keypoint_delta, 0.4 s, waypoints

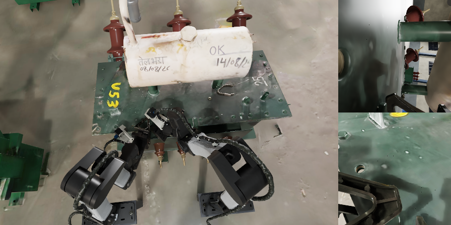R -87 790 273, -76 54 37, 48 8 87, 45. L -105 782 269, 28 22 93, 6 -98 21, 77. Camera 803, -1 92 38, 100 1 0

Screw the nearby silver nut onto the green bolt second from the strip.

R506498531494487426454487449 L500498501504503498504494501
